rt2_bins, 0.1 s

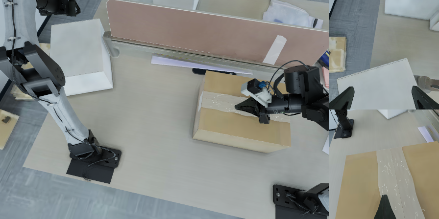R 240 -89 182, 1 78 -63, 99 -10 -10, 0. L 489 606 237, 61 3 -79, 11 -99 5, 89. Camera -36 107 749, 35 8 -93, 21 -98 0

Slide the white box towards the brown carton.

0 128 128 128 128 128 128 255 130 133 123 128 130 133 6
